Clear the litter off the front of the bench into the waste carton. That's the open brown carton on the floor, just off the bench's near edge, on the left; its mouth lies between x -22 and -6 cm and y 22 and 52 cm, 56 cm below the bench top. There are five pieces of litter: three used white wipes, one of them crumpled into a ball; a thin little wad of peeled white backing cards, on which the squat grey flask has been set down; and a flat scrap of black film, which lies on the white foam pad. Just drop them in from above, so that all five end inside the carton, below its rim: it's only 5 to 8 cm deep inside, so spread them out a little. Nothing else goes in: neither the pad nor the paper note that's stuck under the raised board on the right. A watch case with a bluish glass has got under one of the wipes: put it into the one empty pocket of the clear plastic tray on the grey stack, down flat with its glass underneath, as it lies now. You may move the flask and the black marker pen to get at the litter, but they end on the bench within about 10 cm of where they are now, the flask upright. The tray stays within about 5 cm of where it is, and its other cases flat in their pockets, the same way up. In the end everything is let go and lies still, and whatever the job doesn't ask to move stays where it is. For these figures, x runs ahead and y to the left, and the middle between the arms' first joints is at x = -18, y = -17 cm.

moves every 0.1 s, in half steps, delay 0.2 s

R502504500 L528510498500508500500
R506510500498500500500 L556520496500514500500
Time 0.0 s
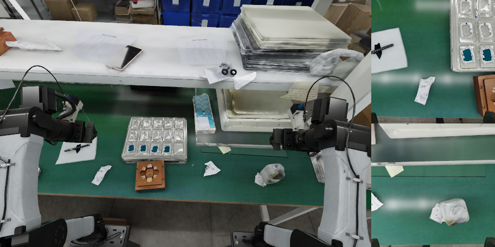C552 R591627338502588548600499497092 L417630345503587549600498497092

R506514500496498500500 L578526494502520502500
R506508500 L556514492504512502500
R508512501498498498500 L550514492502508502500
R510518501496496498500 L556520496502510502500
R512522501496496498500 L572528498500514502500
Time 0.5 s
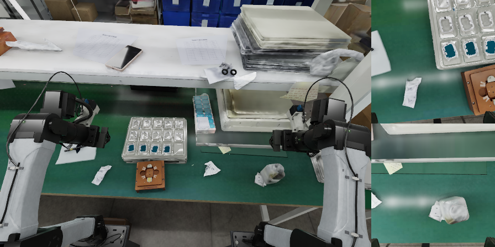C552 R591629337502589546600499498092 L428635344509587548599498485092

R512514503 L550520496500510502500
R510514503498496498500 L548522498500508502500
R510516503498496498500 L556526502500510502500
R512520503496494498500 L570534501498514502500
R510516503 L550528502496510502500
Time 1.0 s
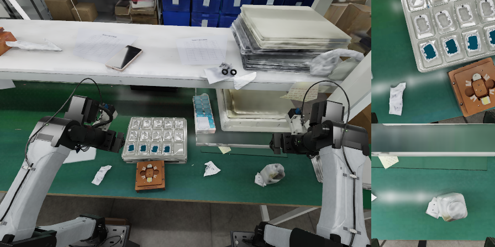C552 R593633336502591542600498499092 L441641344514588546596498474092

R510516503498494498500 L550532504496508502500
R510516503498494498500 L559536506496512504500
R512520503496494498500 L572540502496516504500
R510516505 L554534502496510504500
R510516503498496498500 L554532500496510504500
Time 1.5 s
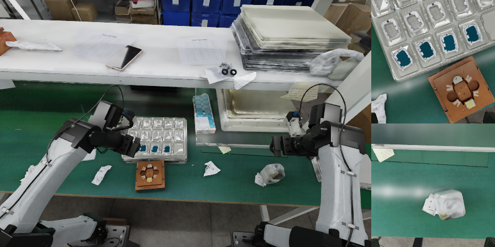C552 R594637336502592538600497502092 L455647344519589542592498462092

R512518503498496496500 L560532501498512504500
R514520501496496496500 L574536500498516504500
R514516501496496496500 L554532500498512504500
R516516503496496496500 L554528500500512502500
R516518501496496494500 L562526503500514502500
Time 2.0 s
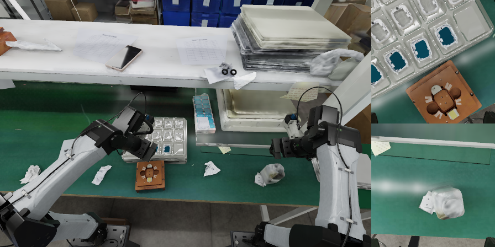C552 R596641336501594535600497505092 L469654343522590537587499451092

R518522501496496494500 L578530502500518502500
R516516501498496494500 L558526502500514502500
R516516501498496494500 L560516503502514500500
R516518501496496494500 L569512505502516500500
R516522501496496494500 L587520503502522500500
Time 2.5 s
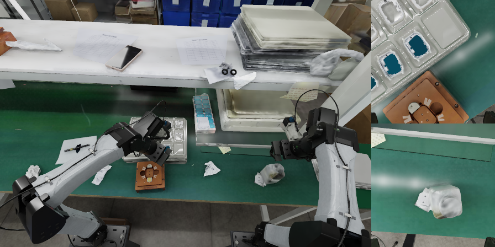C552 R597645335502595532600496508092 L482660343526591533581499441092

R516518501498496494500 L573508506504518498500
R516516501496496494500 L571502507506518498500
R516516501496496494500 L579502506506520496500
R518520501496496494500 L593512505504524496500
R516518499498496494500 L572510502502520498500
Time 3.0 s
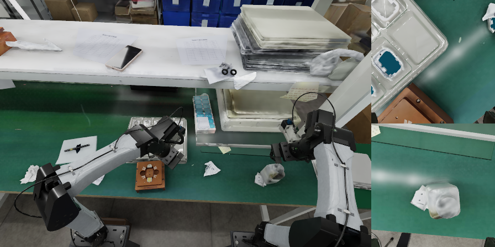C552 R599648335502596529599494511092 L494666343527592529574499433092

R516516499496496494500 L575510504502520498500
R516518501496496494500 L583506504504522496500
R516520501496496494500 L596512503504526496500
R514518501498496494500 L576510498502522496500
R516516499498496494500 L576512500502522496500
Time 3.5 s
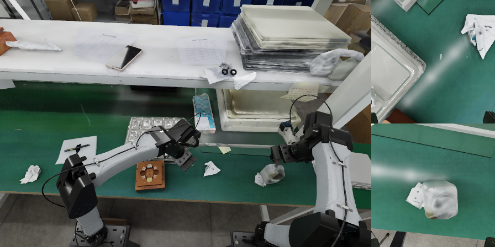C552 R600652335504597526599493514092 L508672343529592526565501424092

R518518499496496494500 L582512500502522496500
R518520499496496494500 L598518499502526496500
R516516501496496494500 L578514496500522496500
R514516501496496494500 L570512497500520496500
R514514501498496494500 L566506499502520496500
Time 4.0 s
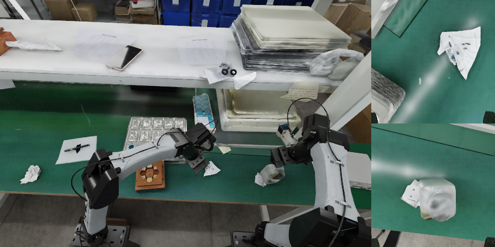C552 R602655334505597523598491517092 L521679343531593521555501416092

R514516501498496494500 L566506497502520496500
R514514501498498494500 L558510492500518498500
R514510501 L550508492500516498500
R512508501498498496500 L544502495500514498500
R512508501 L540500495500512498500
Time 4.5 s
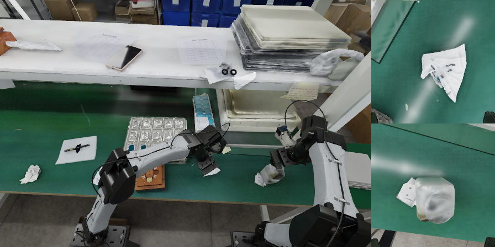C552 R603658334506598521597490520092 L531683343532593518547501412092

R512512501498498496500 L530496498500508496500
R514514501498498494500 L520494498500506496500
R516518499496496494500 L512492501
R516518499496496494500 L510492503502502496500
R514514499498498496500 L510492503
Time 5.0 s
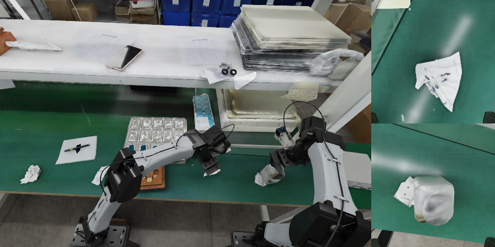C552 R604660334507598519597489522092 L534684343532593516544501410092

R512508501 L510492503
R510504501 L510492503
R510502501 L510492503
R510502501 L510492503
R508502501 L510492503
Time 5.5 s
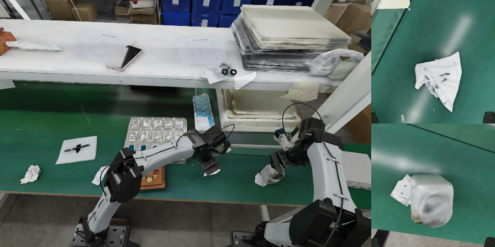C552 R605662334507598518596489524092 L534684343532593516544501410092

R508502501 L510492503
R508502501 L510492503
R508502501 L510492503
R508502501 L508492503
R508502501 L508494501
R506502502 L504498500
R504502502
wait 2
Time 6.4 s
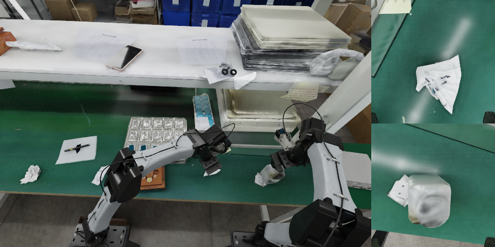C552 R605662334508598518596488524092 L535683343533593517544501410092

hold
R504518504496504502500 L522522504496502504500
R509536507492508505500 L543544509493504511500
R506538506490508505500 L538550505493504513500
R504550504486510507500 L526570496491504515500
R504560506486512507500 L517570491491504515500
R504562504486512507500 L515562493493502513500
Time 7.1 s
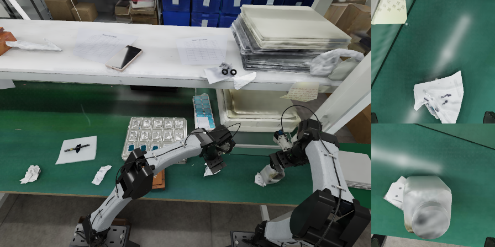C552 R607668335507599514597490523092 L540689345530594514543500410092

R502560498486512507500 L507554491493502511500
R500548496488510507500 L501540490495502508500
R500542496490508505500 L499524492496500506500
R500536496492506505500 L499518492
R498528496492506505500 L497518490
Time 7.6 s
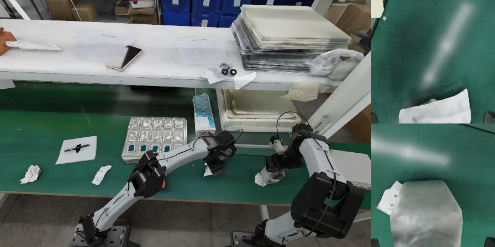C552 R607680336503600504598497520092 L542700345524597510542499409092

R498522496494506502500 L497522490496502506500
R498520496496506502500 L495524488496500506500
R498518496496506502500 L495526488496500506500
R498518496496504502500 L495524488496500506500
R498518498494504502500 L493524488496500506500
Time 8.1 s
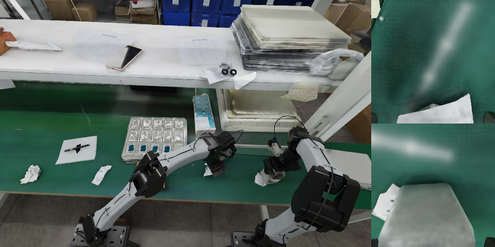C552 R607685335501600500598499520092 L543701345523597509542499409092

R498514498496504502500 L495526488496500506500
R498508498 L495522488496500506500
L495520490496500506500
L495516490496500504500
L497512490
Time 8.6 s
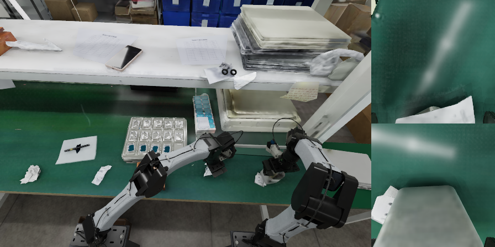C552 R607688335500600497598501520092 L542703345522597509542499409092

L497508490
L495510490
L497510490
L495510490
L495508490
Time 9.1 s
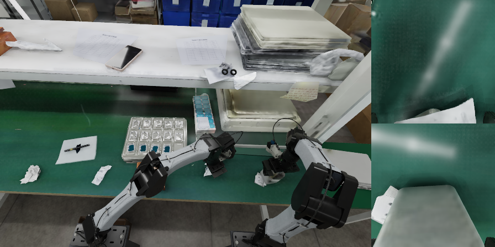C552 R607688334499600497598501519092 L542703345522597508542498409092

L495510490
L495508490
L495510490
L495508490
R500500500500500500460 L495510490498500504460
R500500500500500500460 L495510490498500504460
R500500500500500500460 L495510490498500504460
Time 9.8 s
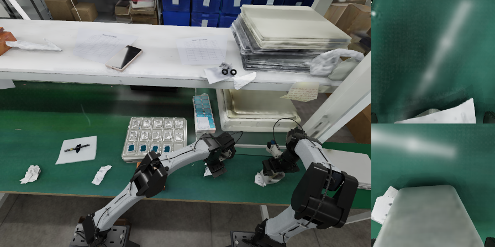C552 R607688334499600497598501518082 L542703345522597508542498409082

R502498500500500498460 L495508490498500504460
R502498502500500498460 L495508490498500504460
R502498500500500498460 L495508492498500504460
R504476506502500498490 L495480492502500498490
R507454510506500496490 L496450494504500494490
